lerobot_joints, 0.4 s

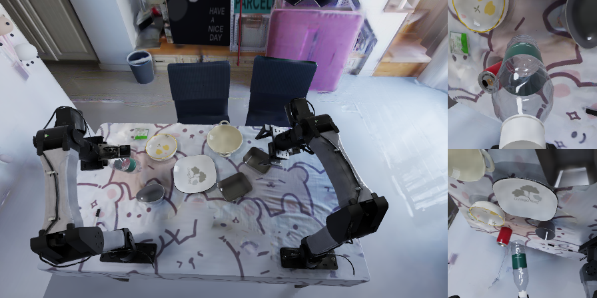R joints 17 88 95 -73 -32 103, 294 -142 286, 17 62 -77, -95 -9 -28, 91. L joints 16 73 92 -87 7 97, 242 381 292, 38 0 -92, -92 -14 -38, 30. Camera -174 -30 963, 57 2 -82, 3 -100 0
{"right_j1.pos": 17.0, "right_j2.pos": 87.6, "right_j3.pos": 95.0, "right_j4.pos": -72.7, "right_j5.pos": -32.3, "right_j6.pos": 103.1, "right_grip.pos": 99, "left_j1.pos": 16.2, "left_j2.pos": 72.7, "left_j3.pos": 91.7, "left_j4.pos": -86.7, "left_j5.pos": 7.2, "left_j6.pos": 97.0, "left_grip.pos": 33}

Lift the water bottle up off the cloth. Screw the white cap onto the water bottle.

{"right_j1.pos": 16.0, "right_j2.pos": 86.6, "right_j3.pos": 95.1, "right_j4.pos": -75.0, "right_j5.pos": -29.4, "right_j6.pos": 102.3, "right_grip.pos": 100, "left_j1.pos": 15.8, "left_j2.pos": 85.0, "left_j3.pos": 97.8, "left_j4.pos": -91.6, "left_j5.pos": -1.3, "left_j6.pos": 103.3, "left_grip.pos": 20}
